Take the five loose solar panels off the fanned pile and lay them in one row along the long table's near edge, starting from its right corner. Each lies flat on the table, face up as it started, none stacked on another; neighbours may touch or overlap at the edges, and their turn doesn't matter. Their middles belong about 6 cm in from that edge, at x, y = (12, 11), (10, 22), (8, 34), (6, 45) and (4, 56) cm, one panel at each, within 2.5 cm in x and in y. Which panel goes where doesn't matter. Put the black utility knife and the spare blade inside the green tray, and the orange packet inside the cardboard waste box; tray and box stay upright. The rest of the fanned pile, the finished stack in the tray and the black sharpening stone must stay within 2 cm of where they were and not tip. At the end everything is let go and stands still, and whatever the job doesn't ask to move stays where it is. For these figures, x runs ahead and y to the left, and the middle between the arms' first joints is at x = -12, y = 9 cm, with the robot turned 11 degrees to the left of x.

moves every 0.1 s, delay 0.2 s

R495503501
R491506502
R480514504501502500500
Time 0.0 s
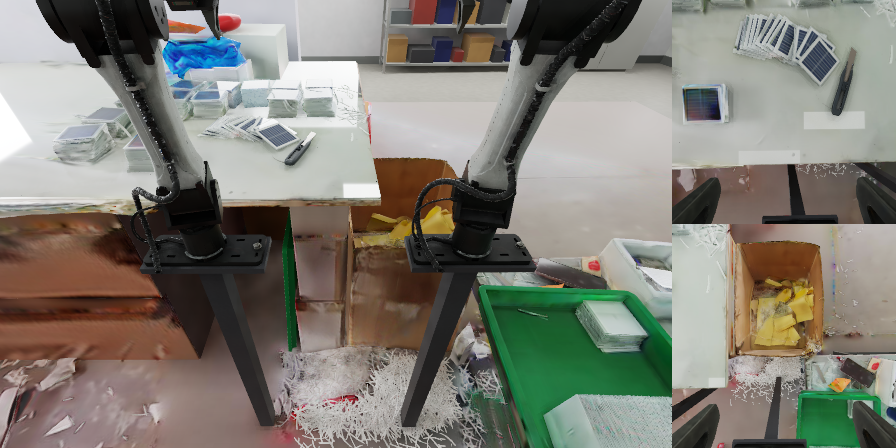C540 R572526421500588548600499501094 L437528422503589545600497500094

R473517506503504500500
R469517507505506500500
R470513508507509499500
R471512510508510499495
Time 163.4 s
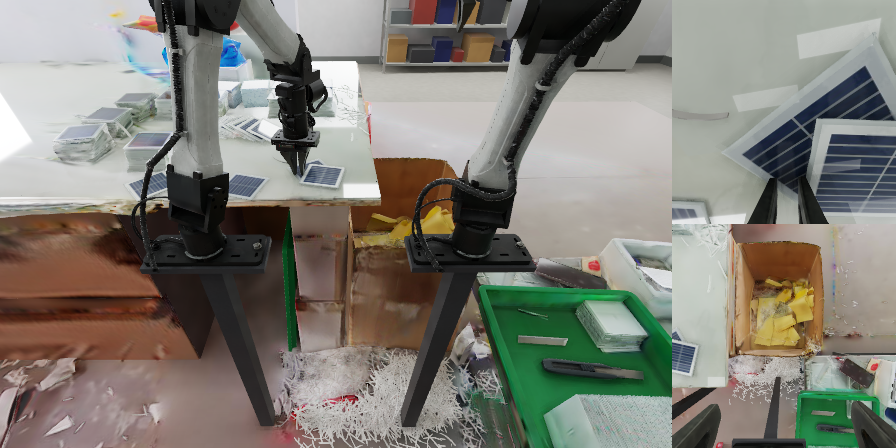C540 R572525421500588548600499502092 L481602422501600495599498484015

L499495506504501500516
L499495505503501500509
L499495504503501500500
L499495504503501500500
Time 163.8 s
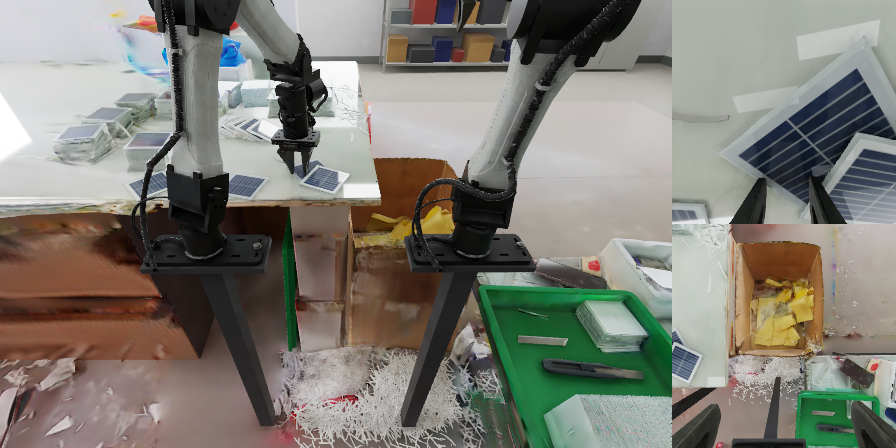C540 R572525421500588548600499502092 L481602423501600496599498484030

L499495504503501500500
L499495504503501500517
L499495504503501500517
L499495503502501500509
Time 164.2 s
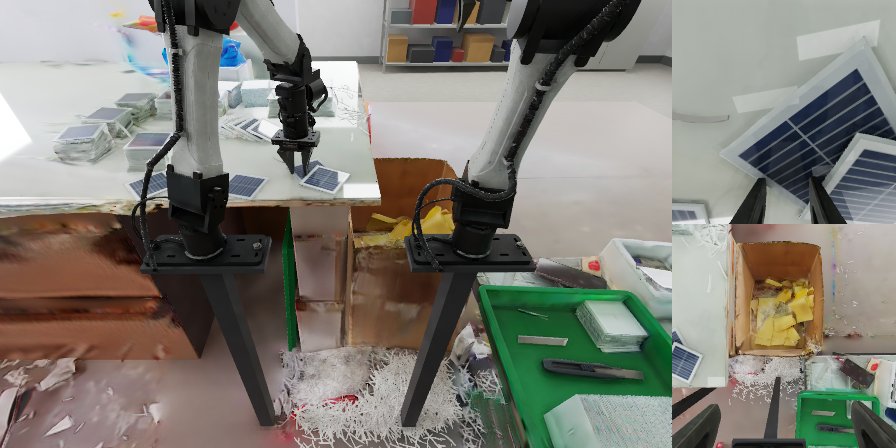C540 R572525421500588548600499502092 L481602423501600496599498484034

L499495503
L500495502
L500495502
L501498502501500500516
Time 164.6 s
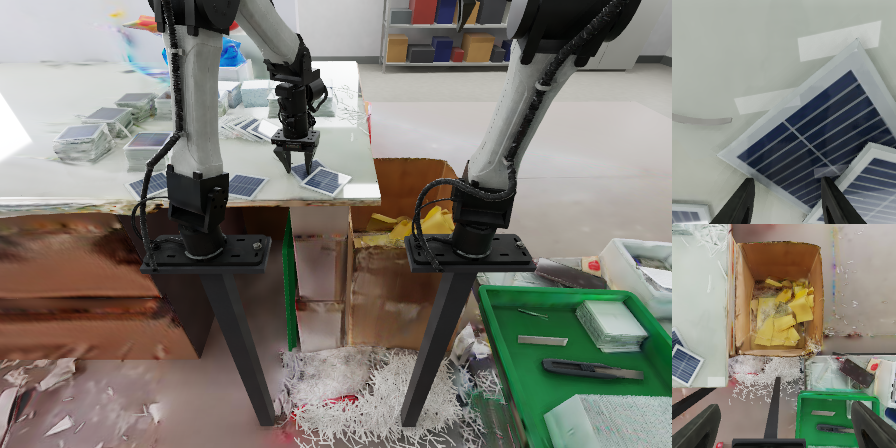C540 R572525421500588548600499502092 L481602423501600497599499483046

L501499502501500499516
L501499502501500499509
L501499501
L502499501
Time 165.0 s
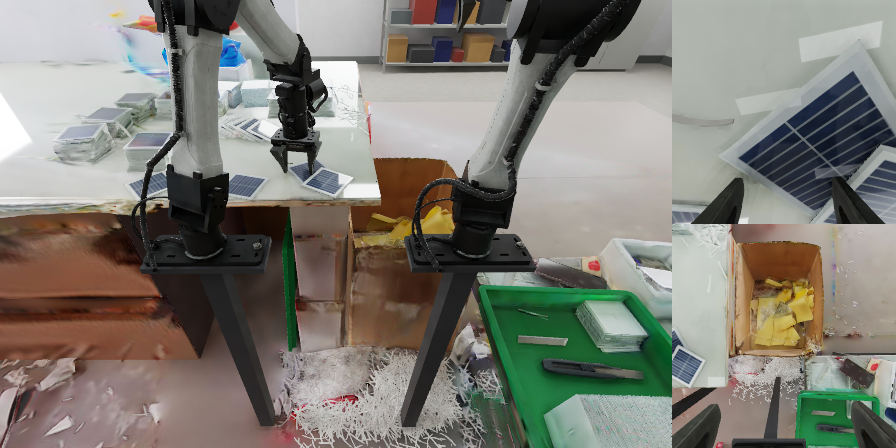C540 R572525421500588548600499502092 L481602423500600497598499483061

L502499501
L502500501501500499517
L501500501501500499517
L502501501501500499509
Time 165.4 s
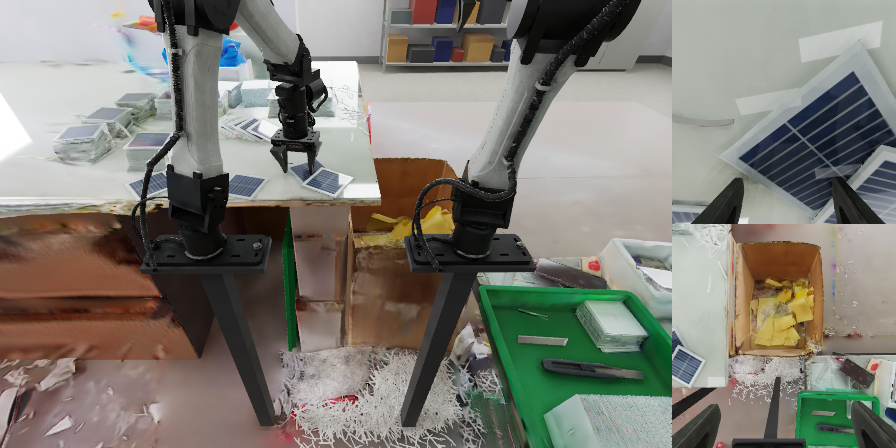C540 R572525421500588548600499502092 L481603424500600497598499483065

hold
hold
hold
L501500500500500499516
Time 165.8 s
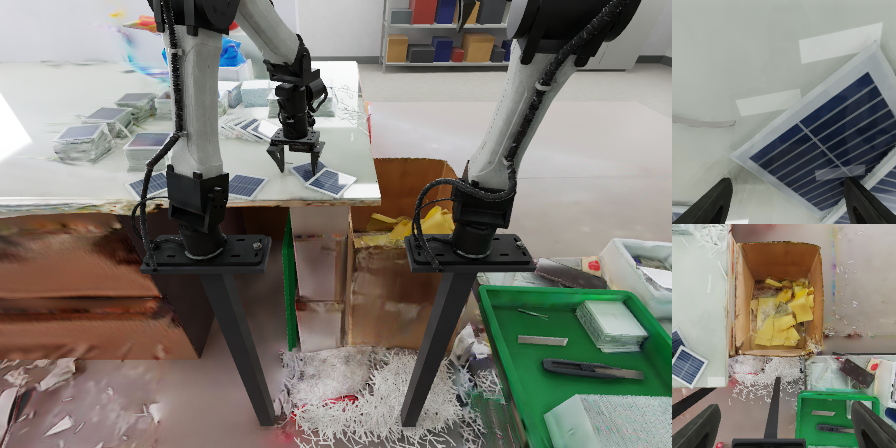C540 R572525421500588548600499502092 L481603424500600498598500483077

L501500500500500499516
L501500500500500499509
hold
hold
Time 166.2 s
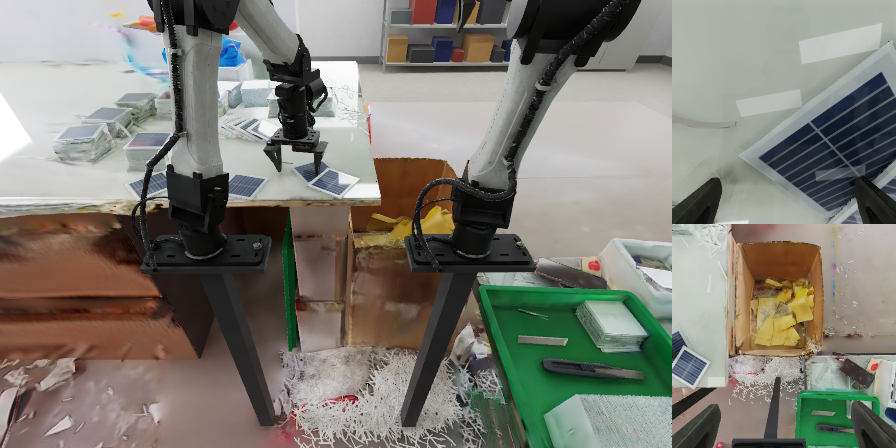C540 R572525421500588548600499502092 L481603424500600498598500483092

hold
hold
hold
hold
hold
L500500500
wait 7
L500495500
L500490500
L501480499
L502470498
L505469497500501500485
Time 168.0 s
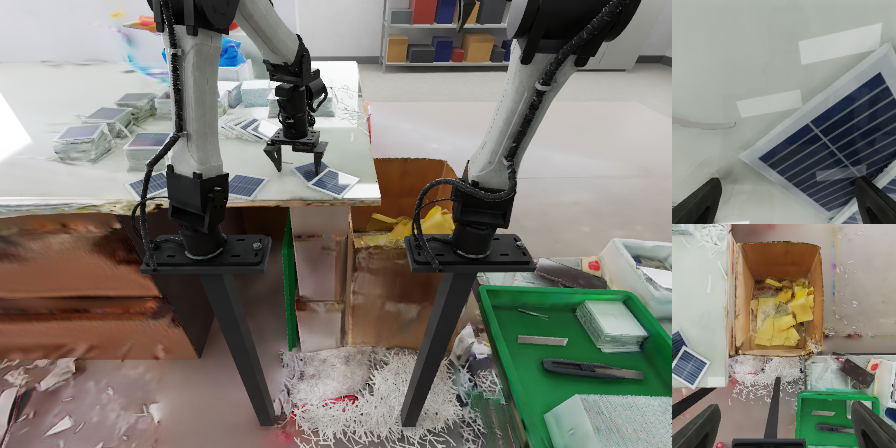C540 R572525421500588548600499502092 L481602424500600498598499482093

L508471499501502500485
L511478497501504500470
L513484494500505500477
L515485494500506499466
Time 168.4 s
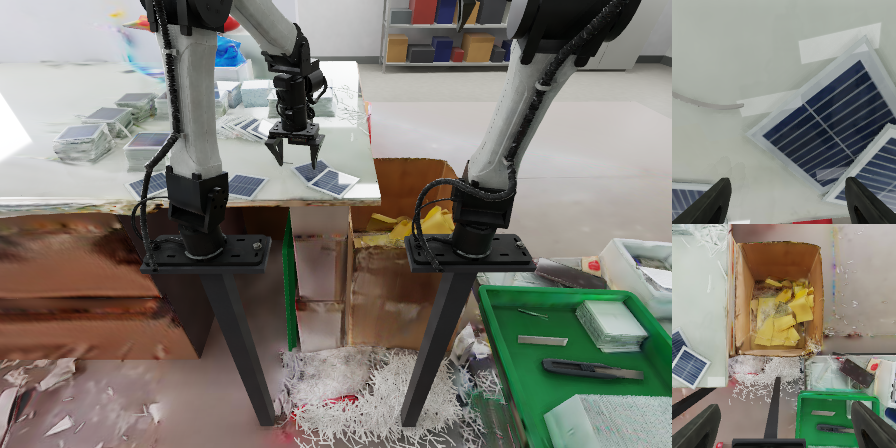C540 R572525421500588548600499502092 L481598423500600498598500481074

L516486494501506498478
L516486495501506498467
L516488494501506498477
L514492494500505498474
